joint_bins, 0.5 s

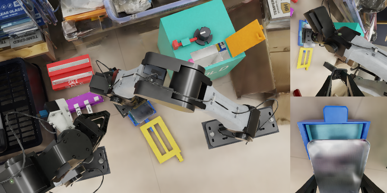R joints 60 134 68 -31 1 38, 166 29 52, -5 -13 -99, 37 -92 10, 68. L joints -71 19 38 -60 -15 -103, 95 114 368, 49 -59 -65, 40 -51 76, 26. Camera -8 36 1157, 16 -4 -99, -23 -97 0

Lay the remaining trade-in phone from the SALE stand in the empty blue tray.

128 129 129 127 127 128 74 128 128 128 128 128 128 72
